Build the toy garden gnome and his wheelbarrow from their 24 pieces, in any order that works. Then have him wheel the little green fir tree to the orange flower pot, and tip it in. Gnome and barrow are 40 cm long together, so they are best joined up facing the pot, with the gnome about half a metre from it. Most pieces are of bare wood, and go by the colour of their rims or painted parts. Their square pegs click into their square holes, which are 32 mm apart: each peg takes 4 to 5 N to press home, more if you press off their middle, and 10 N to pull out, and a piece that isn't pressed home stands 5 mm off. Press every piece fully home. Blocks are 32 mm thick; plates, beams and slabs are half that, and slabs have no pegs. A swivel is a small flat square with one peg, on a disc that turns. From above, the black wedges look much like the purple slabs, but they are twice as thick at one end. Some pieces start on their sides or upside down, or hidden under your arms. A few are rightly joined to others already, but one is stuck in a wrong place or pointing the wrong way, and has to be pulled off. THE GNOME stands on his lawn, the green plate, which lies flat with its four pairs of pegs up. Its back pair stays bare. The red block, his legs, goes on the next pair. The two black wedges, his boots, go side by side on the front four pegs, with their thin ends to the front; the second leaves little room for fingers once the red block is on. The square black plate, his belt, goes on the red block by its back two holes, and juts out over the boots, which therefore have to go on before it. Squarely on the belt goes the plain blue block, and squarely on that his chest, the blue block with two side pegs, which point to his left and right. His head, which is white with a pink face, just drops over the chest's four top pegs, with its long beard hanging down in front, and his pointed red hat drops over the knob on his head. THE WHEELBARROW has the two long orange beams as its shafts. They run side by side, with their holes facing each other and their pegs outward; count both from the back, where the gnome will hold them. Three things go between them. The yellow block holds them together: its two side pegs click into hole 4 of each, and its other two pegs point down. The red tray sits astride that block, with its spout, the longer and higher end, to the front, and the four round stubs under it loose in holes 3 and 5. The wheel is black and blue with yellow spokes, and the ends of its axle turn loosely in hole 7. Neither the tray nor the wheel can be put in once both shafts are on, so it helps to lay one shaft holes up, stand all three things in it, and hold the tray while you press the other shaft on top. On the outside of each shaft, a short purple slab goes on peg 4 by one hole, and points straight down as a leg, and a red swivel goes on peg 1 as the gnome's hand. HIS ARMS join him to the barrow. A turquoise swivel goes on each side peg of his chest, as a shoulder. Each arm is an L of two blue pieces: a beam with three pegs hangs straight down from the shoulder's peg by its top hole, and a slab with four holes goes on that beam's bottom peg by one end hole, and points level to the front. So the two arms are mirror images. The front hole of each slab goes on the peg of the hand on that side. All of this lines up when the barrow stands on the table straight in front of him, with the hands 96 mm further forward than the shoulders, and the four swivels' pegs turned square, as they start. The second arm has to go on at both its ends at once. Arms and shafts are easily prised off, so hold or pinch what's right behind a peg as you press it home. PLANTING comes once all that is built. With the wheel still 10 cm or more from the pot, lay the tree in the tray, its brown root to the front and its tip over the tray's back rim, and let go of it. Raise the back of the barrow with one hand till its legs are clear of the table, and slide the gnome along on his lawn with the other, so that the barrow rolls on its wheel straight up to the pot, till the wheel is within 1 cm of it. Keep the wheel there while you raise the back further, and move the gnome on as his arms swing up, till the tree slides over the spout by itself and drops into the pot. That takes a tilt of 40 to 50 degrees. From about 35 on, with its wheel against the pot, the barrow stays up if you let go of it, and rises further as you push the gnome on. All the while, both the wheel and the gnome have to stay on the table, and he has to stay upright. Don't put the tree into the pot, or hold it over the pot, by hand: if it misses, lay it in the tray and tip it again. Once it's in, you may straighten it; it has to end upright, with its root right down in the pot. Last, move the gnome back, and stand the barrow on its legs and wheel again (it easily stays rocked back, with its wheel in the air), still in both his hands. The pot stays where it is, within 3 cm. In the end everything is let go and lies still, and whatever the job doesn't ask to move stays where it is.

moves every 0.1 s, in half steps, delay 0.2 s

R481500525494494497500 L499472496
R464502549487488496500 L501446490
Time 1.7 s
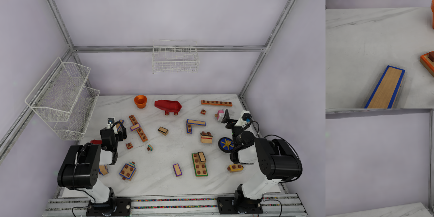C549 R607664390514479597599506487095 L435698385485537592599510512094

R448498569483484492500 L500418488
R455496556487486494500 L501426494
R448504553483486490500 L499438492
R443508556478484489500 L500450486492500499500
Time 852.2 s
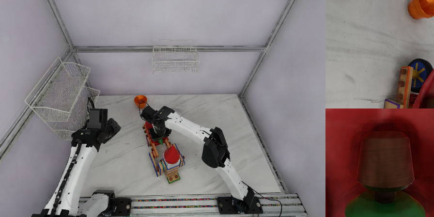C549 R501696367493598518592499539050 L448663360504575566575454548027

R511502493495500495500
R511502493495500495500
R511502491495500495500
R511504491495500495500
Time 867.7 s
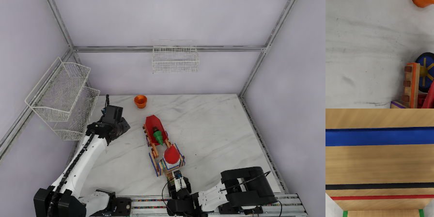C549 R521717319469549581593499536063 L456670366498579561584468544017

L541498551521496538500
L542494547520496534500
L550496540522496533500
L551494536524496533500
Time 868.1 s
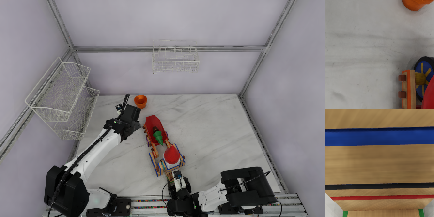C549 R521717319469549581593499536063 L466674373488575565591482538017

L554494531524496533500
L545496524524496527500
L533494518523494523500
L524492513520492518500
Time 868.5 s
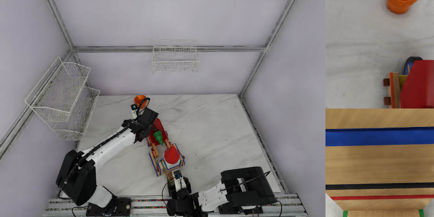C549 R521717319469549581593499536063 L477677377480568570594494533017

L519496510518494516500
L511498509514494512500
L505498505511494509500
L500504502509494509500
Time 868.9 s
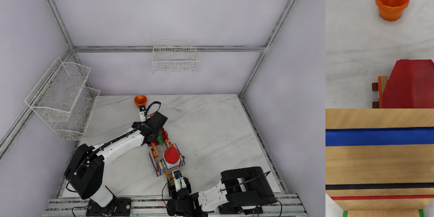C549 R521717319469549581593499536063 L483678378475561575595499532017

L500510500507494509500
L502518498505494509500
L499524496505496509500
L497522494503496508500
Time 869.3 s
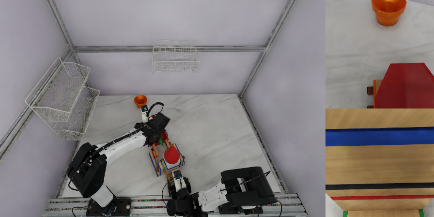C549 R521717319469549581593499536063 L485677379474558577595499532017

L493516495503496508500
L494510497503496506500
L492510497503494506500
L491510495501496508500
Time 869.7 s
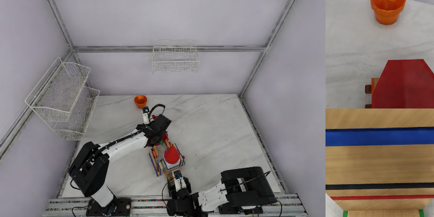C549 R521717319469549581593499536063 L486679379474557578595500532017

L491510495501496508500
L491510495501496508500
L491510495501496508500
L491510495501496508500
L491510495501496508500
L491512495501496508500
L493510495501496506500
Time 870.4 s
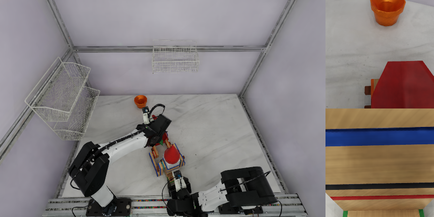C549 R521717319469549581593499536063 L486679379473556578595500533017

L494508497
L496502499
L496502499
L496502499
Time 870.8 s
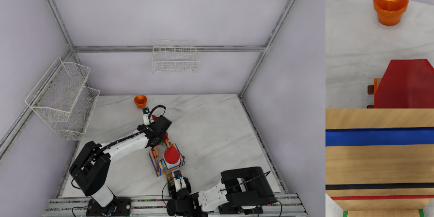C549 R521717319469549581593499536063 L485680379472556578594501533017

L496502499
L496504499
L498504498
hold
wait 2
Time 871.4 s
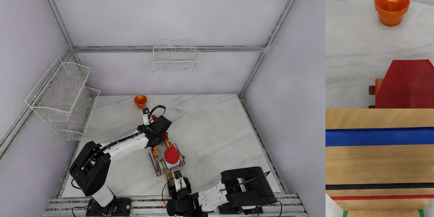C549 R521717319469549581593499536063 L485680378471555578594502534017

L501522494
L501540490
L501544490
L503538494
L506526499
L506520501
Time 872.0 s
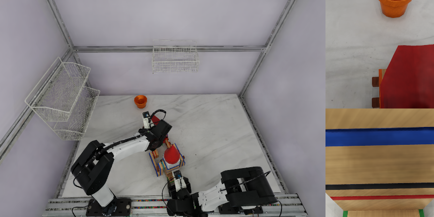C549 R521717319469549581593499536063 L484686376470556577594504534017

L506518501
L504510501
L502510500
L502510500
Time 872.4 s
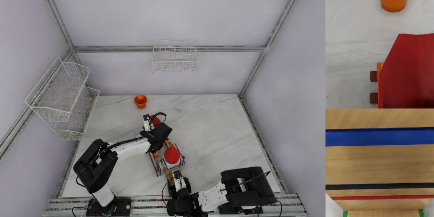C549 R521717319469549581593499536063 L485690376470556577594503534017

L502514498
L502516498
L502512498
L500506500
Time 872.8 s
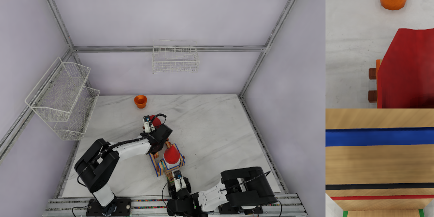C549 R521717319469549581593499536063 L485692376470556578594502534017

hold
hold
hold
hold
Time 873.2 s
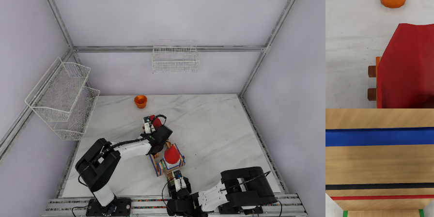C549 R521717319469549581593499536063 L485693376471555578594502534017

L500500500500500500483
L500500500500500500483
hold
hold
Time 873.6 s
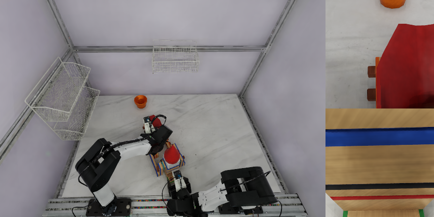C549 R521717319469549581593499536063 L486693376471555578594501534004

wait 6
R501498496 L496498502494500497498
R503498494500498500490 L495496505487498496498
R505498491 L495494509481500492498
R507498491 L495490511477500491498
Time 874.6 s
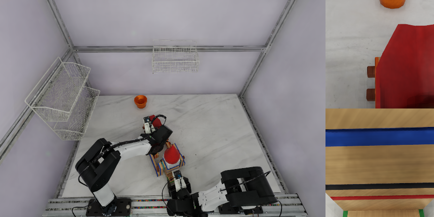C549 R521717319469549581593499536063 L486693376471556578594501534003

R509498491 L496490513474502489498
R509498491 L497490510474502489498
R507498491 L499492504479502491498
R507498491 L500494502481504490498
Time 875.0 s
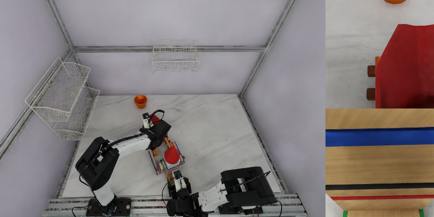C549 R521717318469549581593499536063 L485692378472563573594501535003

R505498493 L499492504479504491498
R505498493 L501492504483504490498
R505498495 L502494504483502490498
R506498499 L500496500483502492498
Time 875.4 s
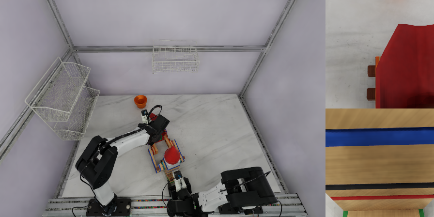C549 R521717318469549581593499536063 L484691380474568568594501535003

R506498497 L502496500487502494498
R508498497 L504498498489502493498
R508498497 L503498496491502495498
R508498497 L503498496491502495498
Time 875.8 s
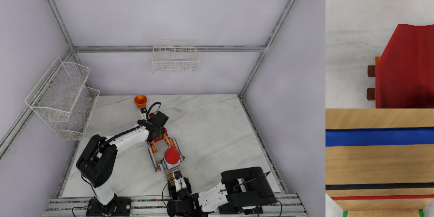C549 R521717318469549581593499536063 L483690381475571565594501535003

R508498499 L504498498493502495498
R508498499 L503498496493502495498
R508498497 L505498495493502495498
R508498497 L503498496493502495498
R506498497 L503498496493502495498
R508498499 L503498496493502495498
R508498497 L503498496493502495498
R508498497 L504498498493502495498
R508498497 L505498495493502495498
R508498497 L505498495493502495498
R508498497 L505500495496502497498
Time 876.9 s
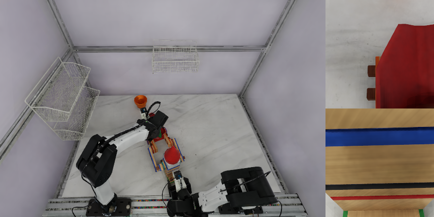C549 R521717318469549581593499536063 L483690381475572564594501535003

R506498499 L505500495496502497498
R504498499 L506500497
L506500497
L506500497
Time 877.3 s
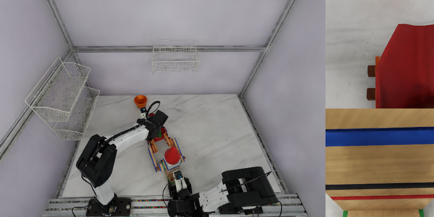C549 R522717318468549581593499537063 L483690381475573564593500535003

L506500497
L506500497
L504500498
L504500499
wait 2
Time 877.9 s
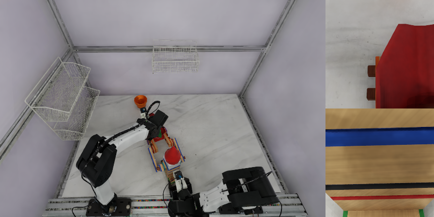C549 R522717318468549581593499537063 L483690380476573563593500536003

R493488511505504505490 L501500504
R489478522507508509490 L499498510
R484478532507506509490 L495500521
R479476539507506509490 L490500530
R474476546507506511490 L488502536
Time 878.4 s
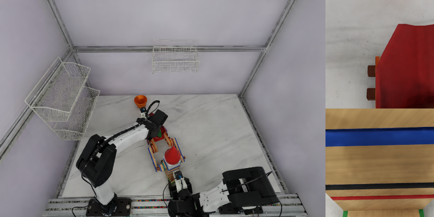C549 R522717318468549581593499537063 L483690381476574563593500536003

R472476548507506511490 L488502536
R468478548508506513490 L489502538
R466478551508506513490 L487502538
R464476551508506513490 L487502540
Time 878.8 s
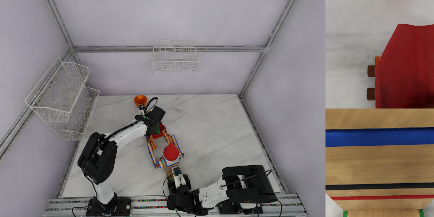C549 R521716322469550581593498537063 L481690385477575562593499536003

R464476551508506513490 L487502540
R462476551508506515490 L487502540502504504498
R462474553508506515490 L487502540502504504498
R462474553508506515490 L485502540
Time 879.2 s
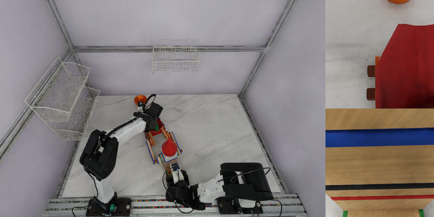C549 R519716327469550581593497537063 L479690390477575561593499536003

R461472555508506515490 L485502542
R461472555510506515490 L485502542
R461472555510506515490 L485502542
R461470555510504515490 L485502542
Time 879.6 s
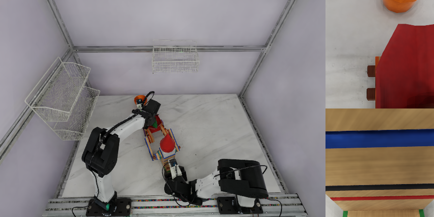C549 R517717333469551580593498537063 L477690395477575562593499536003

R462470553510504515490 L485502540
R466470547510504517490 L488502532
R467470543510506517490 L489502528
R467470541510506517490 L491502527
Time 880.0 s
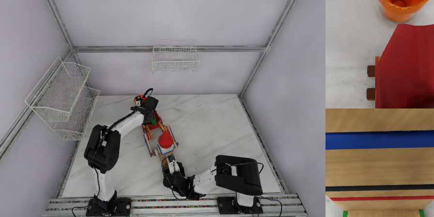C549 R515717338469551580593498537063 L475690400477576561593499536003

R465468543510506517490 L489502528
R467468543510506517490 L489502528
R469472538510504515490 L491502527
R468474536508504513490 L491502527
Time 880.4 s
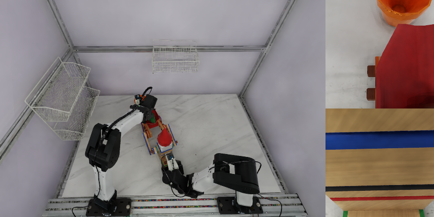C549 R514717340469551580593498537063 L474690403477576561593499536003

R470474532508504513490 L493502523
R474474530510504513490 L494504517
R475474525510504513490 L496504513
R477474525510504513490 L496504513
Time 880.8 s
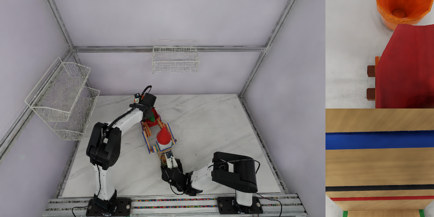C549 R513717342469551580593498537063 L473690405477576561594500535003

R477474525510504513490 L496504513
R477474525510504513490 L496504513
R477474525510504513490 L496504513
R475474523510504513490 L496504513
R477474521510504513490 L497504510
R480474517508504513490 L499502506
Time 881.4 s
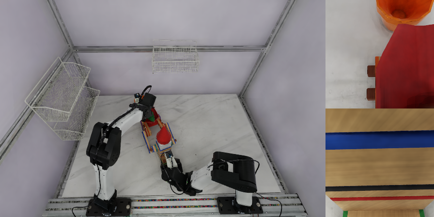C549 R512717343469551580593498537063 L473690406477575562594500535003

R484474514508504513490
R484474514508504513490
R484474514508504513490
R484474514508504513490
R484474514508504513490
R483474512508504513490
R485474510508502513490
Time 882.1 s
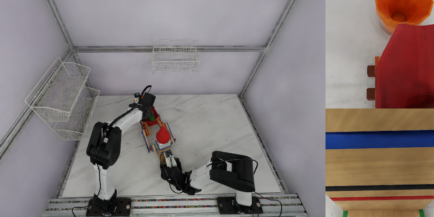C549 R512717344469550581593498537063 L473690407477575562594500535003

R487476510505502511490
R487476508505502511490
R487476508505502511490
R487476508505504511490
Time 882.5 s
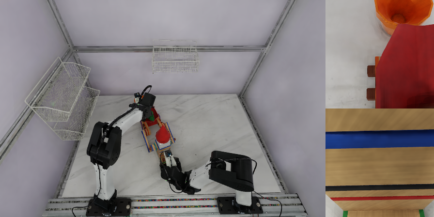C549 R511717344469550581593498537063 L473690407477574563594500534003

R485472512506504513490 L500500502498500498498
R482468516508504515490 L499500504496500499498
R480468521508504515490 L495498511494500497498
R479468523508504515490 L494496513491500495498
R478468521506504515490 L491496511489500495498
R480472517506502513490 L493496509489500495498
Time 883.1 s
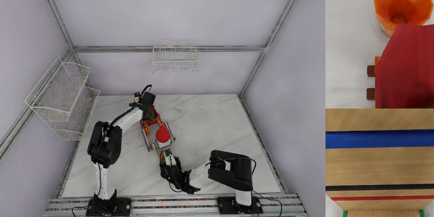C549 R511717345469549581593498536063 L472690408477575562594501535003

R481476512504502512490 L495496507491500495498
R483474508504502512490 L496498502494500497498
R485474506504502514490 L496500501496500497498
R484474504505502511490 L498500498
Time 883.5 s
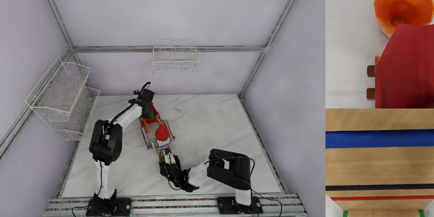C549 R510717347470549581593498536063 L471689411478577559594500535003

R486474504505502511490
R486474504505502511490
R486476504505502511490
R486474504506502513490
R486474504506502513490
R486476504504502514490
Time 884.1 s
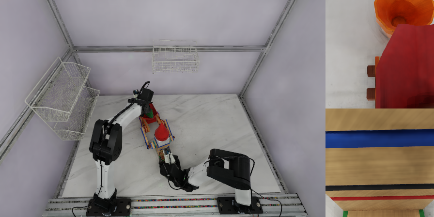C549 R510717347469550581593497537063 L471689411478578559594500535003

R486474504504502514490
R486474504504502514490
R486476504506502513490
R486474504506502513490
R486474504504502514490
R486474504504502514490
R486476504504502514490
R486476504504502514490
R486476504504502514490
R486474504504502514490
R486474504504502514490
R485472508506502513490 L500498500498500498498
R485468510506504515490 L500496502494500499498
R483468512506504515490 L499494504489500495498
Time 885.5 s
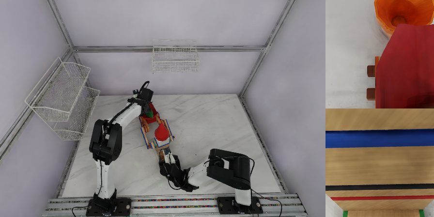C549 R510717347469549581593497537063 L471689411479578558594500535003

R482468514506504515490 L497494506487500496498
R480468517506504515490 L495496507485500494498
R480470519506502515490 L495496507483500494498
R480472521506502513490 L495496507483500492498
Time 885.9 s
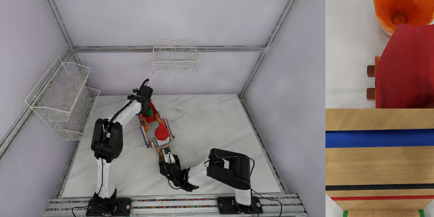C549 R510716348470549582593497536063 L471688412480582554594500534003

R480474519506502513490 L495496505483500492498
R478474521506502513490 L495496505483500492498
R478474521506502513490 L495496505483500492498
R477472523506502513490 L493496505483500492498
